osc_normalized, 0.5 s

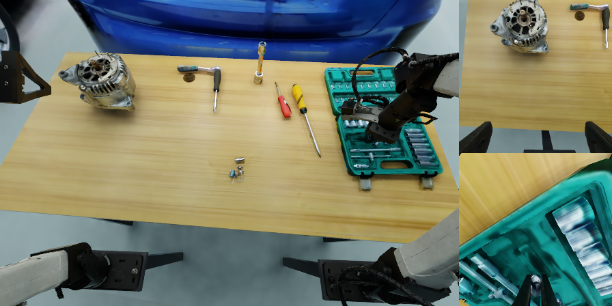R 359 -385 31, -2 0 -100, 87 -50 -1, 11. L 279 357 316, 46 0 -89, -1 -100 -1, 94. Camera 57 -3 575, 41 3 -91, 4 -100 -2

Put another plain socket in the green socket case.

[-0.003, 0.003, -0.014, 0.001, 0.008, 0.000, 0.49, 0.000, 0.000, 0.000, 0.000, 0.000, 0.000, -1.00]
